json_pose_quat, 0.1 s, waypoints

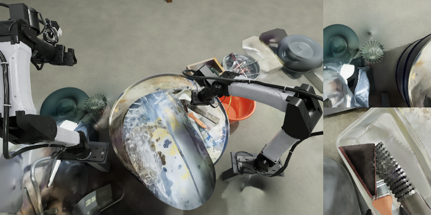R 256 -99 515, 21 25 -94, 21 -95 -21, 25. L 272 451 733, 48 2 -88, 2 -100 -2, 92. Camera -195 42 1253, 49 2 -87, 7 -100 2
{"right": {"position": [0.256, -0.099, 0.515], "rotation": [0.118, -0.982, -0.093, -0.117], "gripper": 0.025}, "left": {"position": [0.272, 0.451, 0.733], "rotation": [0.010, -0.969, -0.007, -0.246], "gripper": 0.092}}

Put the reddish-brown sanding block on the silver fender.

{"right": {"position": [0.293, -0.068, 0.492], "rotation": [0.124, -0.980, -0.096, -0.119]}}
